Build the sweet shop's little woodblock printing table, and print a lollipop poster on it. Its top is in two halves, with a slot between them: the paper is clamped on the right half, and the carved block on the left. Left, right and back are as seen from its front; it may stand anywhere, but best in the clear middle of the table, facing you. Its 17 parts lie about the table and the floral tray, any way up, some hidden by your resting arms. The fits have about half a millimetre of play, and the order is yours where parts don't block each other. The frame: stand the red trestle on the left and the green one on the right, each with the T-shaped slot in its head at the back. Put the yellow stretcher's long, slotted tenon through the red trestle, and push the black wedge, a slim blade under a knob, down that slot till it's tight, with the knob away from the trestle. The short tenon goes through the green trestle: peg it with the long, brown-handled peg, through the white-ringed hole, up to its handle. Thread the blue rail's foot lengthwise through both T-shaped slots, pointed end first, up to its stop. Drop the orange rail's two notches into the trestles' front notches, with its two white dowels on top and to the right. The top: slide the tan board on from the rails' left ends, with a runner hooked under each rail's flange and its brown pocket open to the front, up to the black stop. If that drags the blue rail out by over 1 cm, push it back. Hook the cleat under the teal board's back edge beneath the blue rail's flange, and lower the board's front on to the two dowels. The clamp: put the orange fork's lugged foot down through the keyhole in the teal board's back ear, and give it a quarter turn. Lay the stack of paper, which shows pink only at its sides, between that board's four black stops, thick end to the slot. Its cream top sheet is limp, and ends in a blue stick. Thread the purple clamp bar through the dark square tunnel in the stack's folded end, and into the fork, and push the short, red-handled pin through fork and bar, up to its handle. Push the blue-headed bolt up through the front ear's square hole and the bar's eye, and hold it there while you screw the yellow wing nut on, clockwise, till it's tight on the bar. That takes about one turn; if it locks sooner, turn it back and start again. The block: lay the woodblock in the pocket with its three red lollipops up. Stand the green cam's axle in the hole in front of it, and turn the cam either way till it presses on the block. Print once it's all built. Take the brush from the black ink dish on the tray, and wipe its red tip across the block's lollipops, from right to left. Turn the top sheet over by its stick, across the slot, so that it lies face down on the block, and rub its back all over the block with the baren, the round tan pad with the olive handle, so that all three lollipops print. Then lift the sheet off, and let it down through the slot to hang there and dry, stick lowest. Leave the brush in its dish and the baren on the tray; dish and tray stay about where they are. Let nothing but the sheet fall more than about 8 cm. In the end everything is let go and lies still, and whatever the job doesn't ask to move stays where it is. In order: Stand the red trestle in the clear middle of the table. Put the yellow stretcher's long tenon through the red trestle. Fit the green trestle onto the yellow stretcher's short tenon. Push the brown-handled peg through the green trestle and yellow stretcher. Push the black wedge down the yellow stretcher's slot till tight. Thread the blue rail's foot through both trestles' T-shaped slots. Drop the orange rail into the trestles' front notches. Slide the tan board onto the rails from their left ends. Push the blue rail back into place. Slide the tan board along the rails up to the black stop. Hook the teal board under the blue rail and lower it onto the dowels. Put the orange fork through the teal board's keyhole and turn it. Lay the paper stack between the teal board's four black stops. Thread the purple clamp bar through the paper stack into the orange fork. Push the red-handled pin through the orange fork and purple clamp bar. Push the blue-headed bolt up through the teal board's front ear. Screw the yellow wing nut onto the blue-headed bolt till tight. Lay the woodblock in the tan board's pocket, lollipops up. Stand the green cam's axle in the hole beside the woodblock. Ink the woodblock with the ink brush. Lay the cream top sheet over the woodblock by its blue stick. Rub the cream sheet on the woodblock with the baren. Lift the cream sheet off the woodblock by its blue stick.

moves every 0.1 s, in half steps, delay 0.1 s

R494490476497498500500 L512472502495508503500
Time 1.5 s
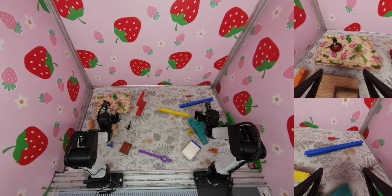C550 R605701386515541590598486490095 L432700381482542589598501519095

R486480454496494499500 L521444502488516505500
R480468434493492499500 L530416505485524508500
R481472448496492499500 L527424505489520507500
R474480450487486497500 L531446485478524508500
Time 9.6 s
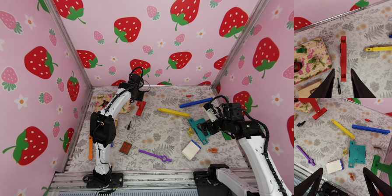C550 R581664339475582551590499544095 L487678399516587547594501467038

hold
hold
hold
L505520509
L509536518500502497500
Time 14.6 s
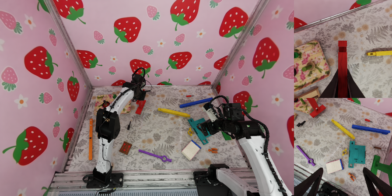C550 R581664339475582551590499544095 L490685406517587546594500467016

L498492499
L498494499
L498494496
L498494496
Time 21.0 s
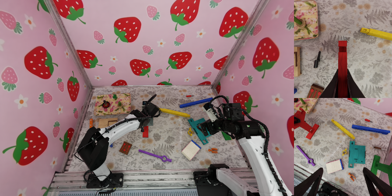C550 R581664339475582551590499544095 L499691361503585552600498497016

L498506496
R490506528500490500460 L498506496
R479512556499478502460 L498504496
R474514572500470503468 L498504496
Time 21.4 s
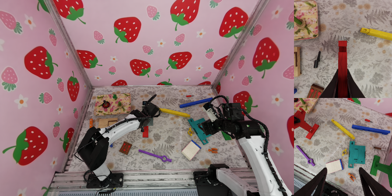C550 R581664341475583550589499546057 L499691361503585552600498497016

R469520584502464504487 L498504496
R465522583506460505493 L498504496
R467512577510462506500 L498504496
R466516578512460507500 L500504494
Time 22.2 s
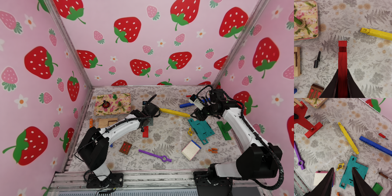C550 R573677366458583537568502573044 L499691361503585552600498497016

R469542571514460512500 L498504496
R474526549512470510500 L498504496
R473530545511472512500 L498504496
R470534545511470512500 L498504496
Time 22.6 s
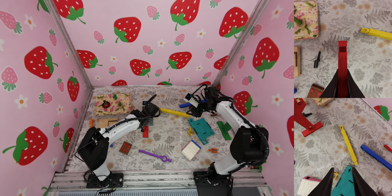C550 R570684375451580533557501582044 L499691361503585552600498497016

R466552555510468513500 L500504497
R474544541507474511500 L500504497
R469546534508474512500
R465544536510474513500
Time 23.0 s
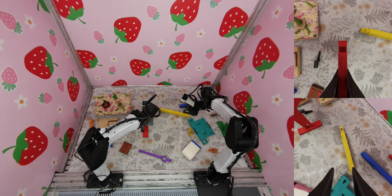C550 R567693382445578529547501588044 L499691361503585552600498497016

R461552540510472513500
R470548530505478512500
R468542520505480512500
R467532514505480512500
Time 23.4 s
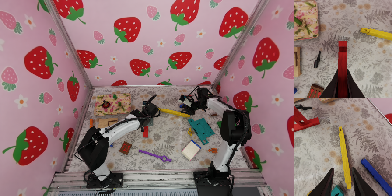C550 R565701388440576526539499592044 L499691361503585552600498497016

R466530513504482511500
R467532509502484510500
R469528503501486508500
R473522501501486508500
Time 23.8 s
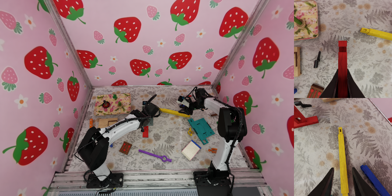C550 R562705391437574525534497594044 L499691361503585552600498497016

R476520501499488510500
R477520499498488509500
R477522496498490509500
R477524496496490507500
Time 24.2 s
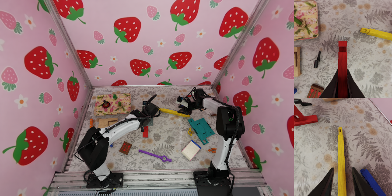C550 R561708392436573524531495595044 L499691361503585552600498497016

R477518493496490507500
R481516492495492509500
R482510490495494509500
R483508489495494506500
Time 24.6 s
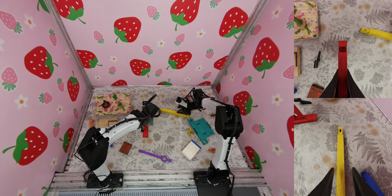C550 R560709393435572524529495595044 L499691361503585552600498497016

R485508487495494506500
R485510487494494508500
R486510488493496505500
R491508489495496503500
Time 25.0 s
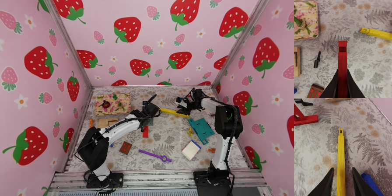C550 R559710392433571522528496596044 L499691361503585552600498497016

R495502493
R498498496
hold
hold
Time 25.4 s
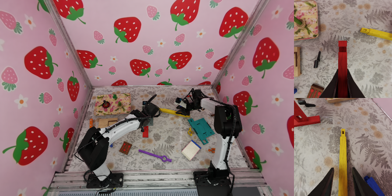C550 R558710392432571521527497596044 L499691361503585552600498497016

R503502497
hold
hold
hold
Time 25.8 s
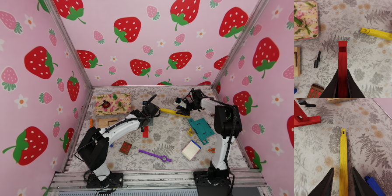C550 R558710391432571520527498596044 L499691361503585552600498497016

R489518507
R478530510498502499500
R472536515
R470532517
R478522520503504497500
R486516522504506498500
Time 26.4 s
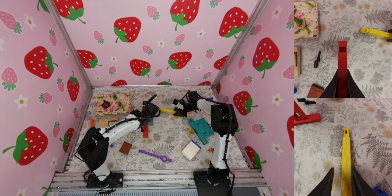C550 R553716391432571517525501597044 L499691361503585552600498497016

R489514522505506497500
R493512520504506495500
R493512518504506495500
R493514518504506495500
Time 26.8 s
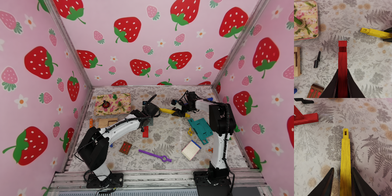C550 R551718392432571517525500597044 L499691361503585552600498497016

R493514518503506497500
R493514518503506497500
R496510515503506497500
R498504514504506495500
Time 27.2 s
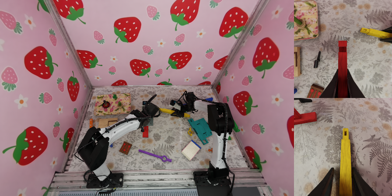C550 R549720393432571517525500597044 L499691361503585552600498497016

R501502514504506495500
R502502513504504495500
R502502513504504495500
R502502513503504497500
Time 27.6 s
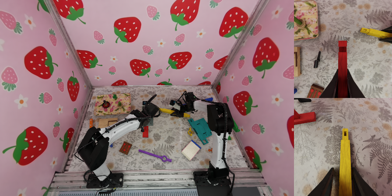C550 R549720393432571518526500597044 L499691361503585552600498497016

R502500510
R501500508
R502502504
hold
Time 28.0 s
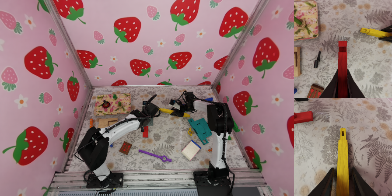C550 R550720395433572520527498596044 L499691361503585552600498497016

hold
hold
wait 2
R500498500500500500460
R500500500500500500460
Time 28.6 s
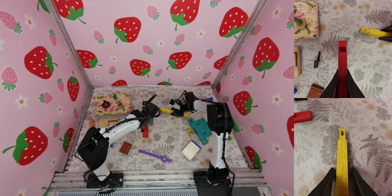C550 R550720395433572520527499596022 L499691361503585552600498497016

R500500500500500500478
R498500499500500500479
R498500499500500500479
R498500499500500500479
R498484499
R498468499
R498454499
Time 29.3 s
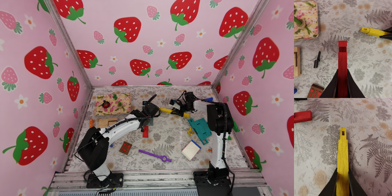C550 R550720395433572520527499596022 L499691361503585552600498497016

R498440499
R498444499
R500448497
R498454499
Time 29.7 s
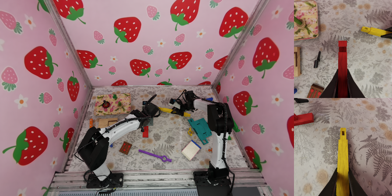C550 R550718394434573518527501596022 L499691361503585552600498497016

R500458500506500502490
R499460502507500501490
R499460502507500501490
R499464502507500501490
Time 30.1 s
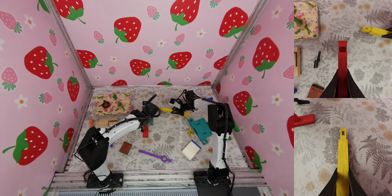C550 R550715394434572519527500596022 L499691361503585552600498497016

R500480500
hold
R500508497
R500508497
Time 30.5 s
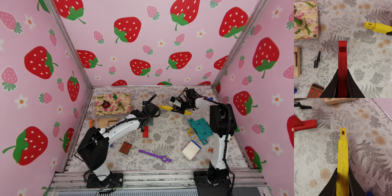C550 R550711395433571521527497596022 L499691361503585552600498497016

R500508497
R500508497
R500508497
R500508497
R500508497
R501508498
R501508498
R495484481499498502490
R488460464500494503490
R485440456502494504490
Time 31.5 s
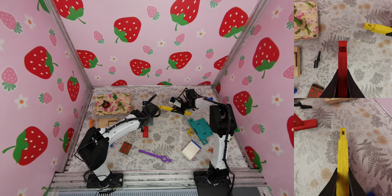C550 R549713392434572519527500596022 L499691361503585552600498497016

R480422444506490505490
R479422435508488506490
R478438429505486507490
R475460421503484505490
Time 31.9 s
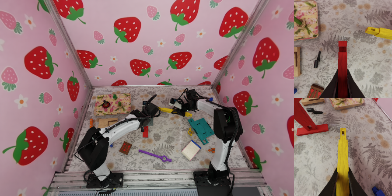C550 R547703383432571518523498597022 L499691361503585552600498497016

R471476416503482505490
R472482419503482505490
R467496430505480507490
R464508441506478508490
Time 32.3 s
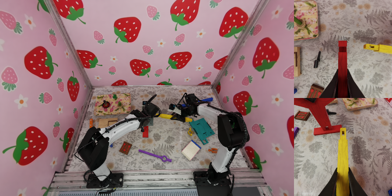C550 R543703369432572511516501599022 L499691361503585552600498497016

R464518449506480508490
R463530461506482505490
R463530479509484505490
R465532492509486505490
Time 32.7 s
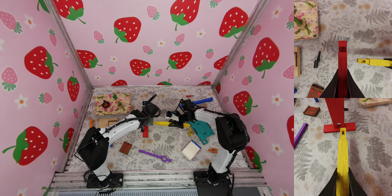C550 R538709360431572504508502600022 L499691361503585552600498497016

R471538497506490505490
R483530499503492503490
R482522500503494503490
R475512505505496504490
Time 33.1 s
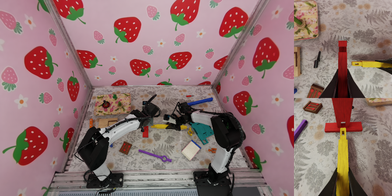C550 R535714359431572502504502600022 L499691361503585552600498497016

R472512505505496504490
R476516503
R482516506
R489512507
